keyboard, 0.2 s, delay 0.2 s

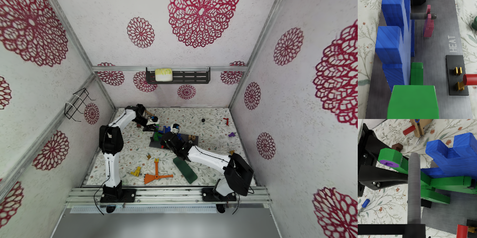R -95 689 418, -48 52 71, 77 64 6, 16. L -165 754 520, 75 65 -13, -18 0 -98, 14. Camera 887, 0 77 64, 100 0 0

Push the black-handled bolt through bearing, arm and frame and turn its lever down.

R> x16 L> x14
